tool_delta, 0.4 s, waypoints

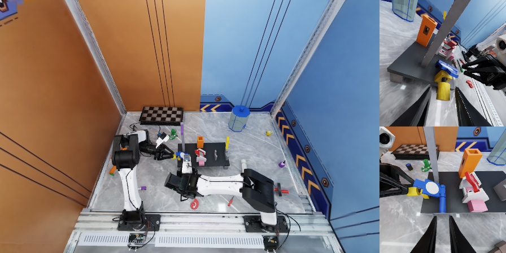R -19 793 376, -1 53 85, 100 0 2, 21. L -112 803 459, 96 25 -14, 2 -57 -82, 44. Camera 897, -1 77 64, 100 1 0

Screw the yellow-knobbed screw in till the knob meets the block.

R500500500500500500499 L494502503497499493501
